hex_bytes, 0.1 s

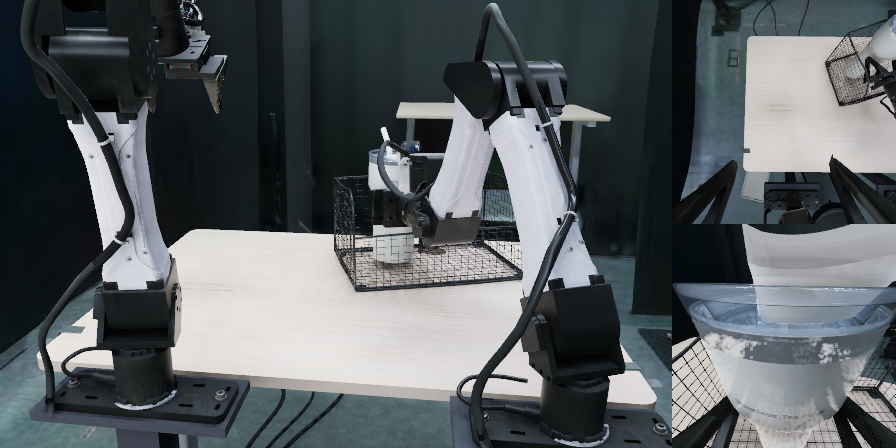R 115 272 1054, -17 10 98, 99 0 17, 81. L -219 75 855, 6 88 48, 99 0 -13, 92. Camera 400, 0 29 96, 100 0 0

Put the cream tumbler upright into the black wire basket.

8058007FE8008008008F9800800800800800800000
